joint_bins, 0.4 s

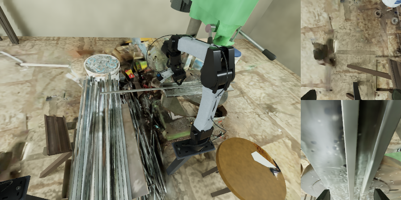R joints 7 108 93 -79 21 -80, 341 -417 66, -2 -37 -93, 100 -3 -1, 51. L joints 14 78 98 -84 6 11, 276 449 233, 45 0 -89, 1 -100 1, 92. Camera -181 -31 569, 60 -28 -75, -27 -95 14

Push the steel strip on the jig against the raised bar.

127 133 131 130 128 127 207 128 128 128 128 128 128 255
